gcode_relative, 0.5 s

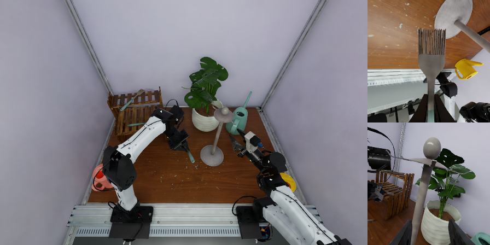R 272 -177 319, 78 59 20, 54 -81 24, 47. L 253 39 213, -20 -53 -83, 46 -79 39, 9. Camera -116 52 883, 63 0 -78, 0 -100 0

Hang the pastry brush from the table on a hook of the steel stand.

T1 G91 G1 X-59.4 Y27.2 Z24.9 A-2.1 B-4.5 C12.1 S45.9
T2 G91 G1 X-11.7 Y-31.5 Z39.8 A-7.4 B8.8 C4.2 S0.0
